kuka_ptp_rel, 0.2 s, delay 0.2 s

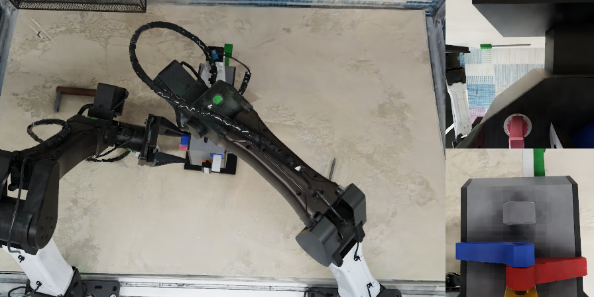R joints 47 125 127 -74 23 49, 376 13 198, 48 -5 -87, -9 -100 1, 76. L joints -11 110 59 -18 73 -110, 318 79 104, -8 -96 -27, 100 -9 1, 53. Camera 33 -11 1002, 30 0 -95, 3 -100 1

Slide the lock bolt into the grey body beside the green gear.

R: GRIP(35.1)
L: PTP_REL {A1 0.92, A2 0.30, A3 1.05, A4 -3.83, A5 0.20, A6 3.31}
L: GRIP(53.2)
